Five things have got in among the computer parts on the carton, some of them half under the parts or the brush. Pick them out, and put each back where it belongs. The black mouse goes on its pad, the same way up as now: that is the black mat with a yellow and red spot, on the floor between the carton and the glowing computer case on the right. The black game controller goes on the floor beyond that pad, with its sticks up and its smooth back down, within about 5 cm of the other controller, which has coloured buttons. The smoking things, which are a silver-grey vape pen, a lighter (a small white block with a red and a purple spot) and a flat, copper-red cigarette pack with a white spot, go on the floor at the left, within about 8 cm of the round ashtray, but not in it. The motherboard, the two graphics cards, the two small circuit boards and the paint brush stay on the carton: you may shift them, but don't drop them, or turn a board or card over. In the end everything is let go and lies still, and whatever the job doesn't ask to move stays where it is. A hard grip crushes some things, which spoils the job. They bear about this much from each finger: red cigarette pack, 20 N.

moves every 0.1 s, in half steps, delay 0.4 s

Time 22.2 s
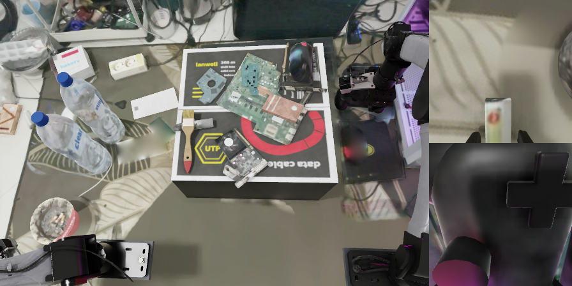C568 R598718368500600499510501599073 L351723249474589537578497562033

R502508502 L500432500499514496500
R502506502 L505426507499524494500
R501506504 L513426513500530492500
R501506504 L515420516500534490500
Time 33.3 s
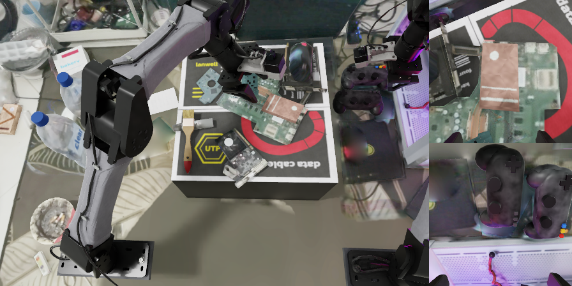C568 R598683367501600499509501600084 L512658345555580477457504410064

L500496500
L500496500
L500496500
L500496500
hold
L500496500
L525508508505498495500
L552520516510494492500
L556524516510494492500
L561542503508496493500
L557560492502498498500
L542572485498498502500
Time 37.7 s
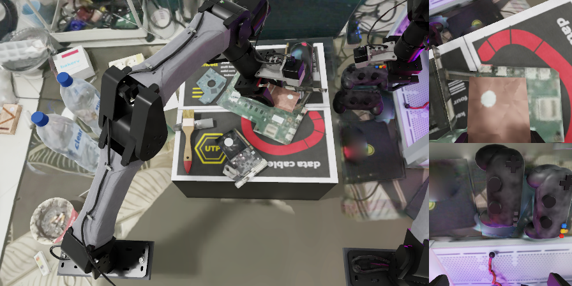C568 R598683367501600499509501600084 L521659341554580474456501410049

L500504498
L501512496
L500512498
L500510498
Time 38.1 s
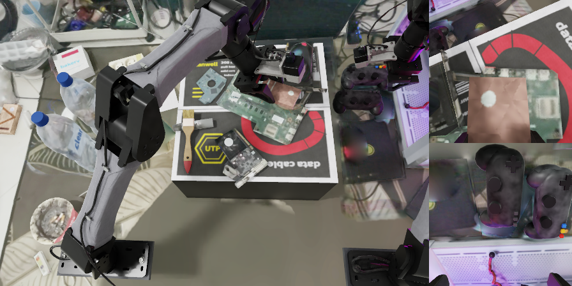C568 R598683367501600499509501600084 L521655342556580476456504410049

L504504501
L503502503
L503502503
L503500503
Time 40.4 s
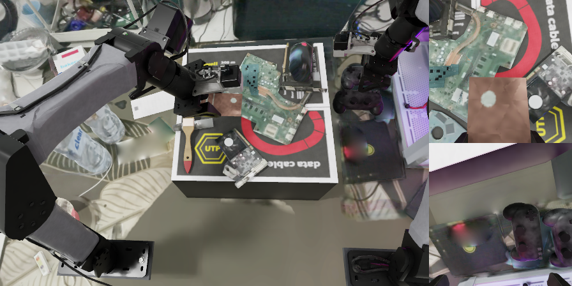C568 R576673361479598496530510595084 L487645330555583504495508400049

R423412471500526516500 L423508497511468498500
R424414473502526517495 L421510495509468498500
R426416475505526515495 L421512495508468500500
R429418478507526514492 L422516493508468500500
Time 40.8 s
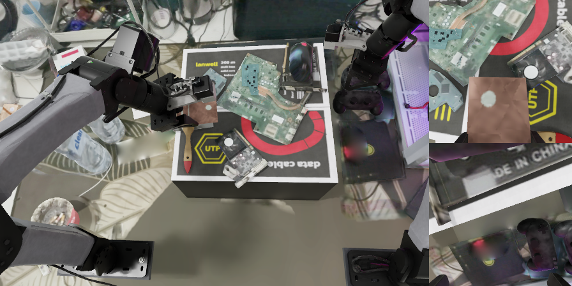C568 R566666358472596497539514591084 L473647326554583515511511401049

R435424488510526512491 L422516491506470499500
R442428495512524511493 L421518489506470499500
R449434499514522509500 L421518489506472499500
R451436499514520509495 L421520485506474499500
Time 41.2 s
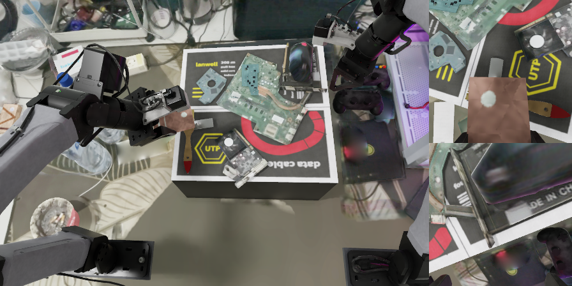C568 R555659352466594497547520586079 L460649322550583525526513404049

R449436497516520510495 L422520483506476499500
R449434499516520510500 L426520482506478499500
R449434499517520508495 L429522478507480497500
R447434500519520508495 L432522475505482495500
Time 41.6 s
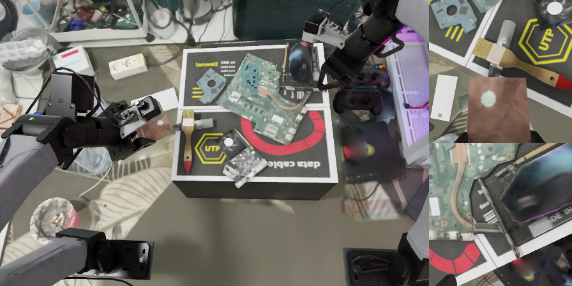C568 R548654349464593500555522580071 L446653318545582534542514410049

R449438499517520508500 L435522471505486495500
R451438497517520506495 L437522470503488495500
R454438502519520506495 L440526466504488493500
R457440501520522504500 L445528463502490492500
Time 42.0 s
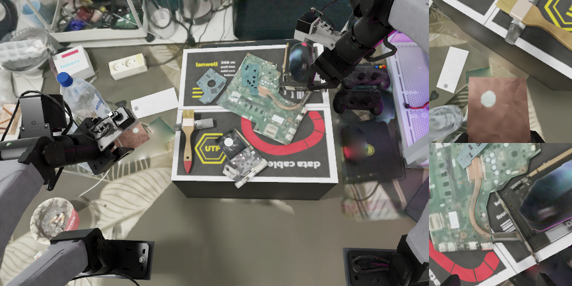C568 R541650347462593503562523575064 L432656314537582543557517420049

R459440501520522502495 L447528460500490490500
R458440503520522500495 L447528460500492490500
R460442503522522501500 L449532460501492488500
R461442502522524501495 L452536459499492487500
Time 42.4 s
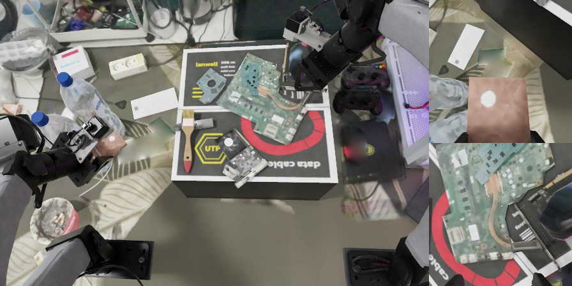C568 R534647344461592506567524571059 L418660310530581550568518429049

R461442502522526501495 L454536459501492488500
R460440505522526501500 L455532463501492486500
R460442505524526501495 L452532465503492486500
R460444503524526501495 L450530468505490489500
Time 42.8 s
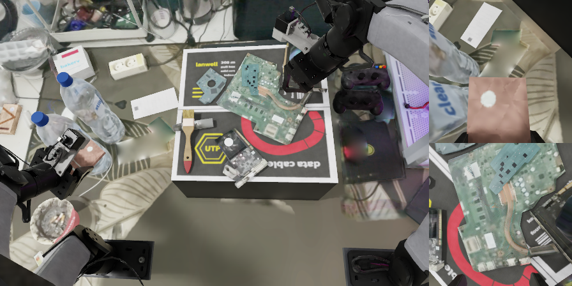C568 R527644341463592510572522565054 L405664305523580555577519439049

R462444504524526501500 L442522473508490492500
R460440505524526503495 L431518479509490496500
R460440505524528503495 L422518481511488498500
R462440506526528504500 L423520479509488498500
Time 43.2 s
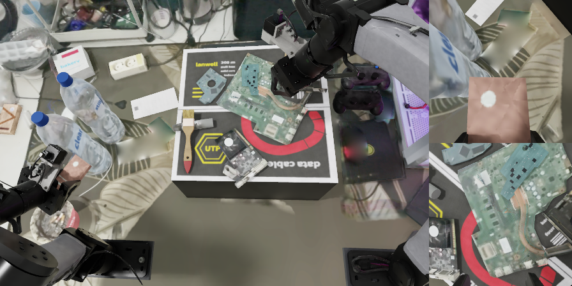C568 R520642338466593515578519559047 L395670297522581554584513448049

R459438507526528502500 L425522477509488496500
R457434509528528504500 L424524475509486496500
R459434509528528504500 L426526475507486495500
R456432513530530505500 L428528474508484493500
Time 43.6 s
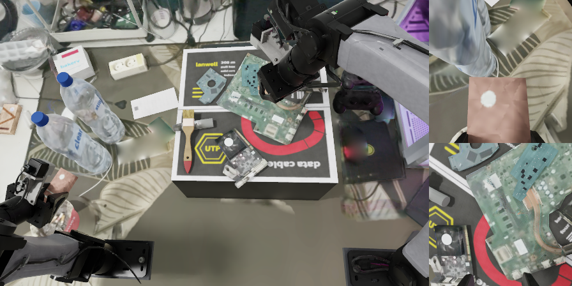C568 R514642334470593518584517552042 L385676291519581556590509457049

R454430514530530505500 L428530474508484493500
R454432514530530505500 L429534470506484493500
R454442512526530504500 L431536468506482491500
R459456509522532501500 L432538466504482491500
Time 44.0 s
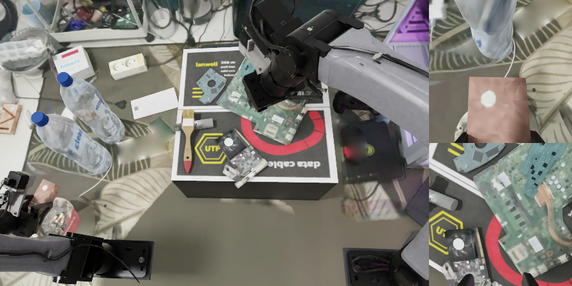C568 R508642330475594523589512545042 L372680285514581558594508466049

R461468508519532498500 L434540467504482491500
R465478502517532496500 L436542465505480489500
R466480499517532496500 L438546464503480486500
R467478499517532496500 L443548463503478484500
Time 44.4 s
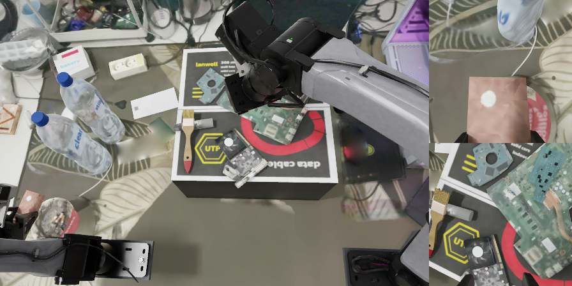C568 R500636328478592532592510537042 L360685279509580559597506476049

R467478499517532496500 L445552463503480484500
R467482501517532496500 L447556462504482482500
R471484500517532496500 L455554463502484482500
R476488499518530494500 L458558466503488486500
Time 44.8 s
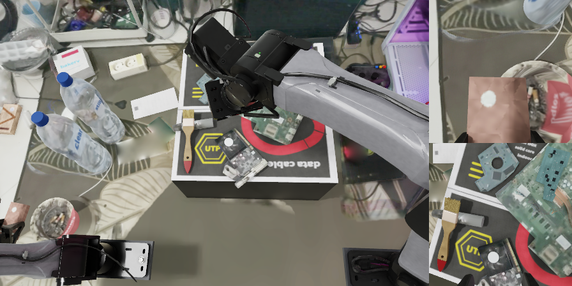C568 R493637326483591537596506527042 L348691273505580559599505485049

R478490499518530494500 L464560467503492486500
R477490501518530494500 L462568467503494488500
R485486503515524495500 L477560474503496488500
R483492502515520497500 L492570490503496488500
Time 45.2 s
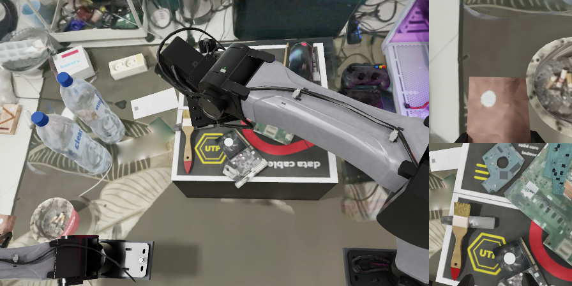C568 R486638323490591541599504517042 L336698266500580560600505493049

R484498500515516497500 L501582506502498490500
R479498502515514497500 L499588512502498492500
R473508500515510497500 L504586517502496492500
R475510503515508499500 L508570520504496493500
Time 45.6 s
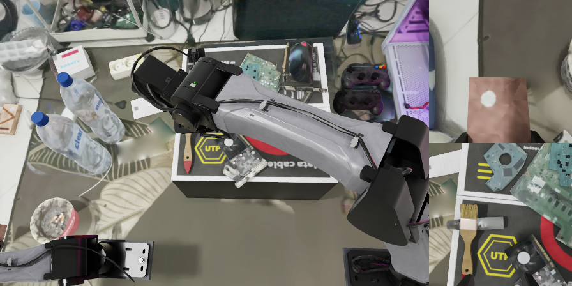C568 R480641321496590543600501507042 L327705261497580559600506497049

R478508505515508499500 L509558525503498495500
R479504510514506501500 L517552524502498490500
R483502513516506502500 L524548522503500486500
R482496515516506503500 L533546520503500484500
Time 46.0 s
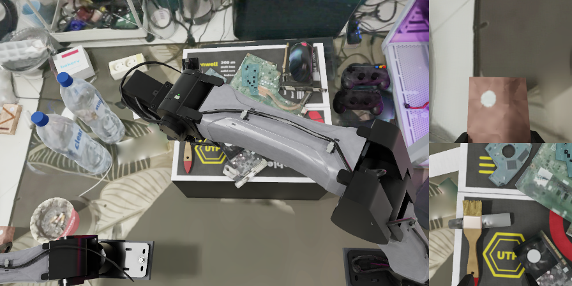C568 R477645319499590544600499503042 L326715261497580559600506498049

R482492516517504506500 L535544518504500482500
R480496516518504504500 L533540518503500484500
R482502516516504503500 L535540518503500484500
R482506515516504502500 L535540518503500484500
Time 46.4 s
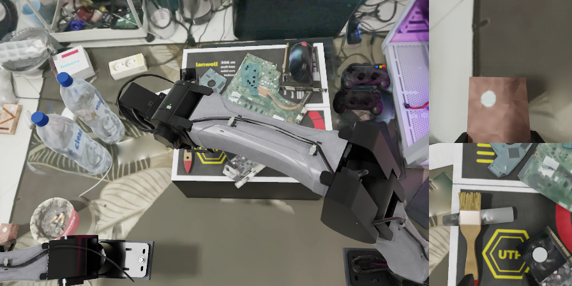C568 R476650318502590543600497502042 L326719264496580559600507497049

R484502515514504501500 L535538516504500482500
R489496514514504503500 L536536514503500484500
R489490514516504503500 L532532513503498484500
R489486514516504503500 L530528513503498484500
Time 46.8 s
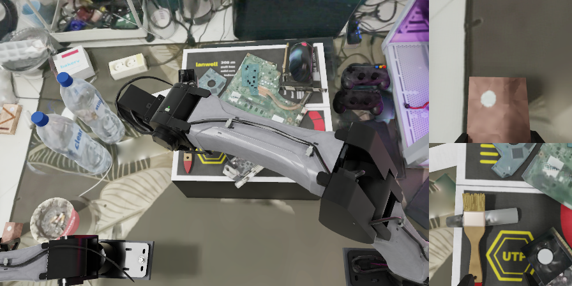C568 R474651318501590544600498502042 L327720265498580559600505496049

R491486514516502503500 L530528513503498484500
R491486514516502503500 L530528513503500484500
R493488513514502503500 L526524510503500486500
R496486509510502502500 L517512506504500493500
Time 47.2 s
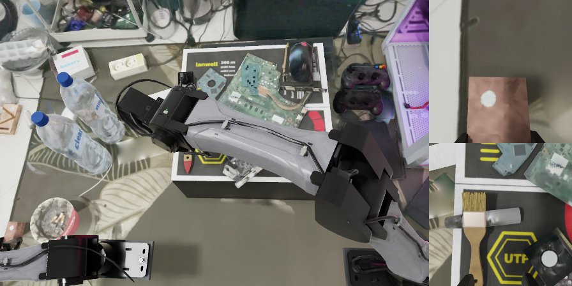C568 R474653318501590543600498501042 L327722265499580560600504496049

R498486508506502501500 L505500503
R501490504 L503498503
R500492502 L503496503
R498492500 L503498503
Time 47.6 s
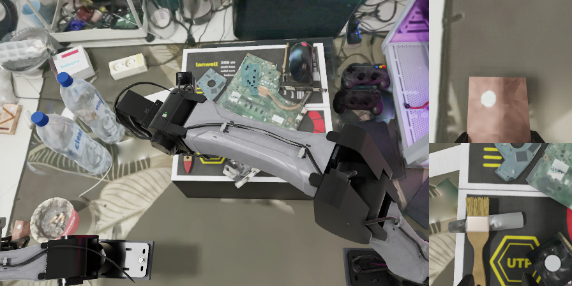C568 R473653319501588547600498501042 L331725266503580560600500496049

R498492500 L503498503
R498492500
R498492500
R498492500
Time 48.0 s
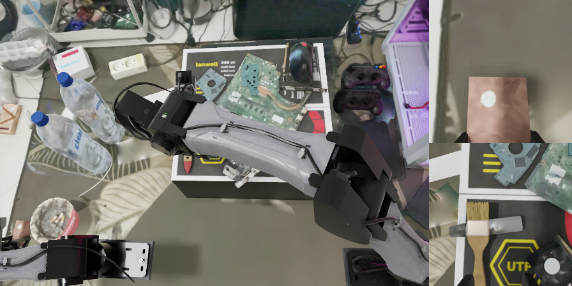C568 R473652320502587549600498500042 L331725266503580560600499496049

R500494500
hold
hold
hold
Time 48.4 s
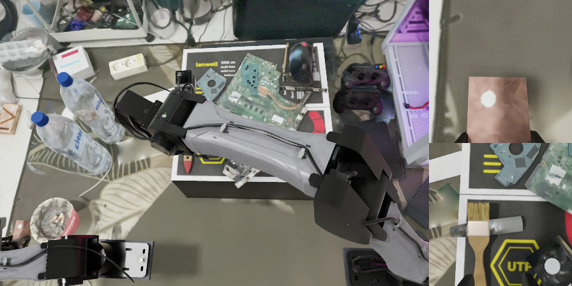C568 R473652320501587550600499500042 L331725267503579561600499496049

R482510490501502506500 L500500498500500500513
R461520481504504511500 L500500498498500500513
R454544486504502511500 L500498498498500500508
R452566495504498509500
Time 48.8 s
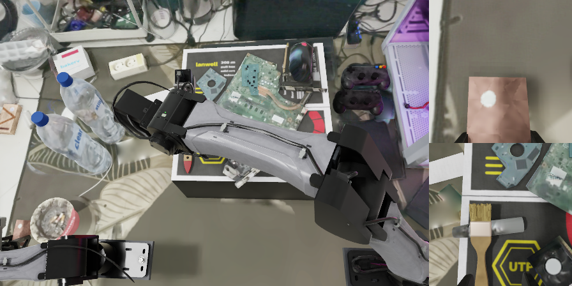C568 R472651320501587550600499500042 L331725267503579561600498497049

R468586507502498502500 L495472487
R485600511499500496500 L492446474
R496584507497500493500 L489444475
R501572504497500493500 L483418467497504503500
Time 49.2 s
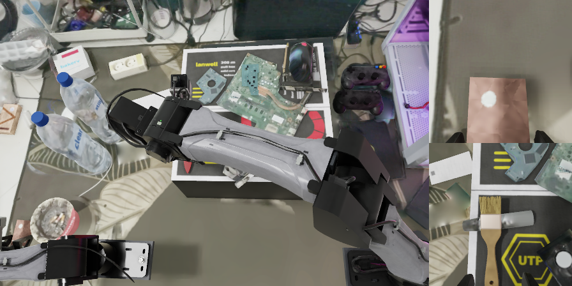C568 R468652317497586551600503500042 L331725267503579561600498497061

R503562505497500493500 L478398462495506503500
R505558503497500493500 L477402464495508505500
R508562502498500491500 L501402476492512500500
R510562502498500491500 L531408488491516494500
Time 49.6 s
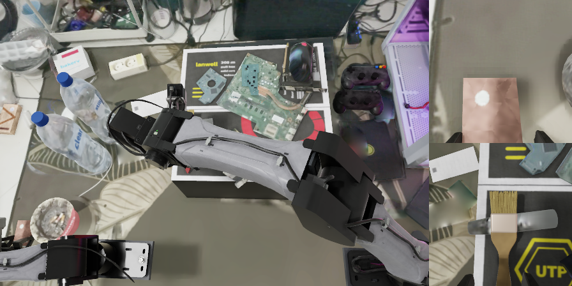C568 R465660318497586551600504500042 L334723266508578562600493497061

R510562502496500491500 L554408496488518487500
R510558502498500491500 L550426497490516492500
R510552500498500491500 L561432503488518489500
R512546501498500491500 L571436514488520489500
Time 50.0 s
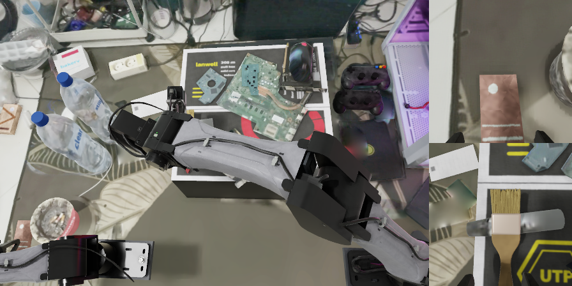C568 R465662318497586551600504500042 L332712263509578562600492495061

R515544499496500491500 L584432521487524487500
R515544499496500491500 L564440514488520491500
R515544499496500491495 L563442512489520493500
R515544499496500491495 L569446513490520492500
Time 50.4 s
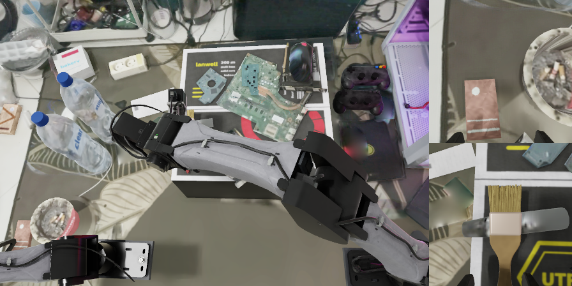C568 R465665318498586550600503500042 L338702264517578560599486491061

R513544499496500491493 L569450511490520492500
R512538501498500491493 L548460505491516496500
R508526502499500496493 L528474496492512500500
R502508502500500500493 L519482490491510502500
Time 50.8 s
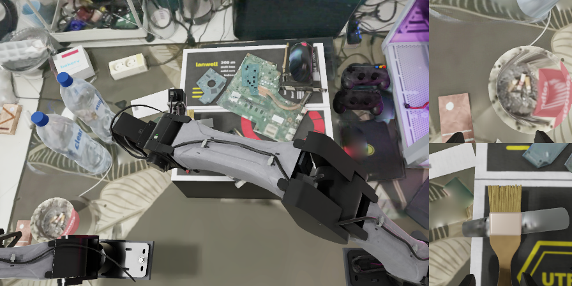C568 R465665318498586550600502500039 L347695268526578557597479484061

R497496503502500502493 L517486489491508502500
R496480499502500502493 L517486489493508503500
R497470497502500502493 L514484491493508503500
R497450493502500500493 L510486492495508503500
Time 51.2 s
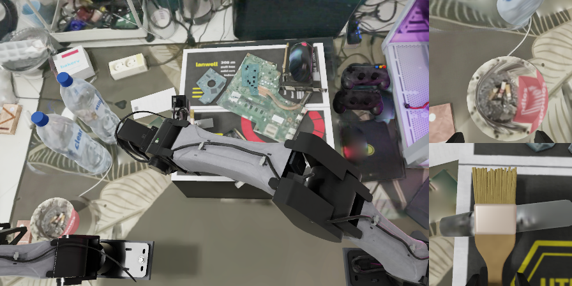C568 R467671317502587549600498500029 L353691271531577555595475481061

R500434492502500500493 L505490495495506503500
R499430494502500502493 L505496497
R503430488500500500495 L504500499
R505430485500500500495
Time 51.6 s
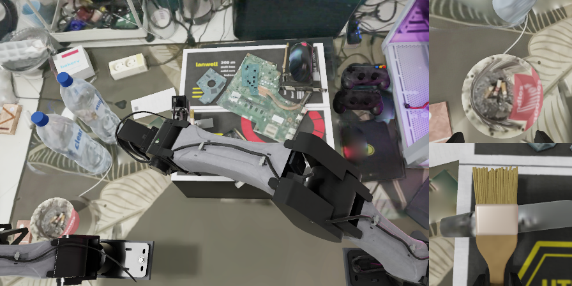C568 R467671317501587549600498500020 L354690270532579553595475479061

R503426486502500500506
R503430484
R505432485
R505432485
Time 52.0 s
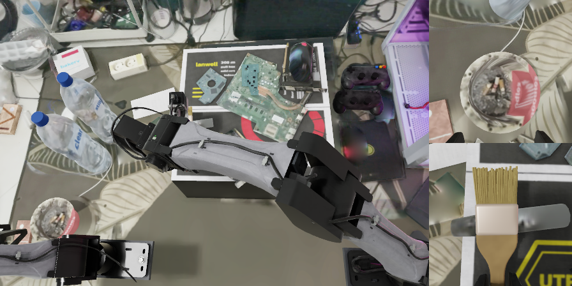C568 R466667318501587549600499500018 L355689269533580551594476477061

R505432487
R503428486
R503430488
R505438489
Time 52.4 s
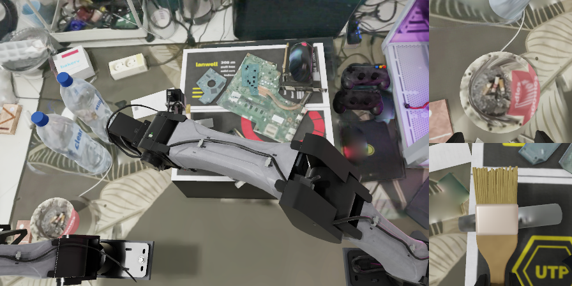C568 R466664317502587548600498501018 L355689269533580551594476477061

R507444489
R504446491
R504446493503502505500
R504446493503502505500
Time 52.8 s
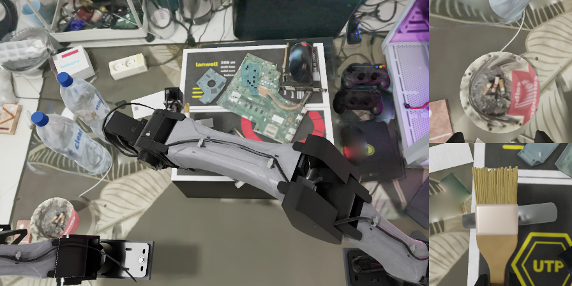C568 R466661316502588548600497501018 L355689269533580551594476477061

R501448494503502505500
R501456496503500505500
R502470498
R504488501
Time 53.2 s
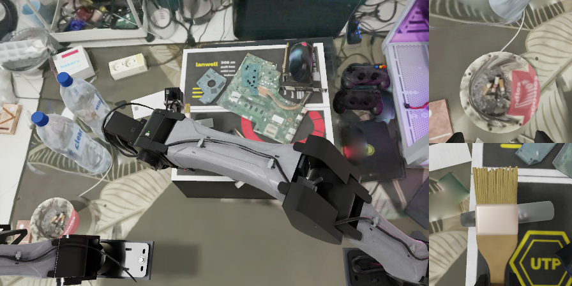C568 R466661316503588548600497500018 L355689269533580551594476477061

R502504500
R502514500
R502514500
R500514500
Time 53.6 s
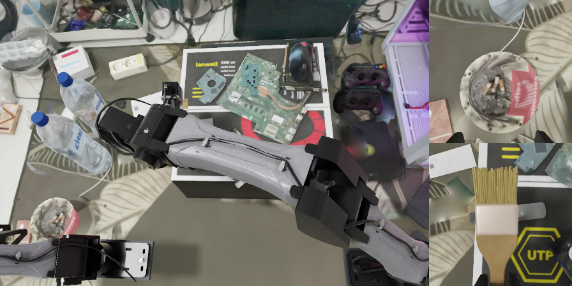C568 R466653315500587549600500500018 L355689269533580551594476477061

R502514500
R502514500
R500512500
R500512500
R500512500
R500512500
R500512500
R500512500
R500512500
R500510500
R500510500
R500508500
R500508500
R500506500
R500504500
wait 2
